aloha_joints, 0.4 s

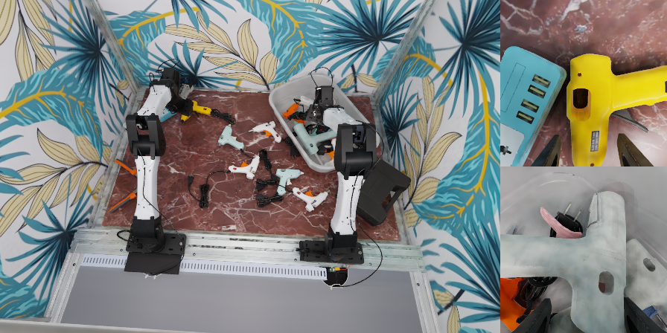R joints 5 126 92 -18 14 17, 559 -296 63, 61 -18 -78, -28 -96 0, 66. L joints 2 148 134 -54 7 18, 583 298 34, 35 -11 -93, -30 -95 0, 50. Camera -188 -31 951, 48 2 -88, 5 -100 0
[0.029, 2.592, 2.335, -0.950, 0.125, 0.309, 0.54, 0.085, 2.195, 1.605, -0.313, 0.237, 0.289, 0.71]

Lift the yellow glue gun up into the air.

[0.020, 2.625, 2.331, -0.938, 0.121, 0.302, 0.53, 0.086, 2.194, 1.603, -0.325, 0.219, 0.281, 0.73]
